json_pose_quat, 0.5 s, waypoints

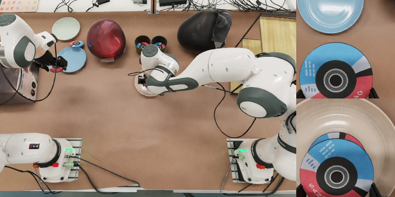R 390 20 46, -1 -2 -100, 5 -100 2, 88. L 402 509 224, 1 0 -100, 5 -100 0, 87. Camera -37 23 1038, 32 1 -95, 0 -100 -2
{"right": {"position": [0.390, 0.020, 0.046], "rotation": [0.011, 1.000, 0.026, -0.004], "gripper": 0.088}, "left": {"position": [0.402, 0.509, 0.224], "rotation": [0.000, -1.000, -0.024, -0.006], "gripper": 0.087}}

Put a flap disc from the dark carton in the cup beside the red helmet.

{"right": {"position": [0.387, 0.023, 0.051], "rotation": [0.002, 1.000, 0.020, 0.001], "gripper": 0.089}, "left": {"position": [0.437, 0.420, 0.216], "rotation": [0.001, -0.999, -0.053, -0.001], "gripper": 0.071}}
